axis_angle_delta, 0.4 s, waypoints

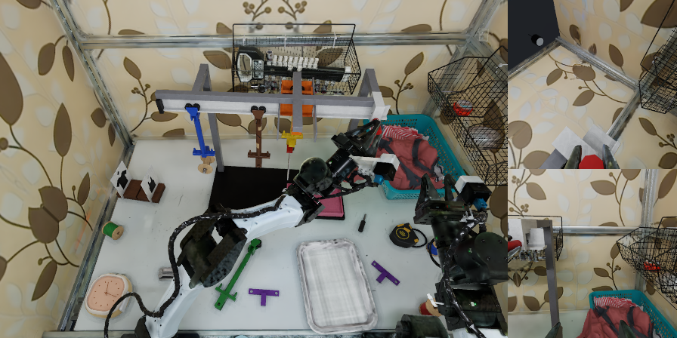R 259 -325 367, 98 -7 18, -7 -100 0, 40. L 377 -218 408, 52 -69 51, -5 -61 -79, 14. Camera -115 49 881, 62 2 -78, 0 -100 -2

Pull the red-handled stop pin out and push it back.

right position: 0.0 0.0 0.0; rotation: -0.14 -0.73 0.67 0.2; gripper: 4.0
left position: -1.0 0.2 0.0; gripper: 0.0
